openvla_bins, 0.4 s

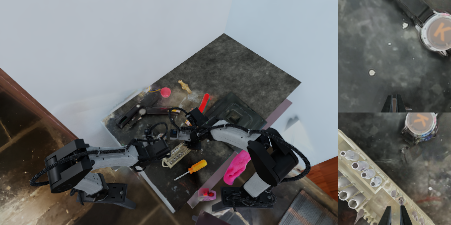R 78 146 939, -40 42 81, 7 -87 49, 11. L -90 192 943, 1 8 100, 100 -4 -1, 5. Camera 936, -2 -49 -87

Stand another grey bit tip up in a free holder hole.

129 124 120 128 128 128 29 129 121 117 127 128 127 0
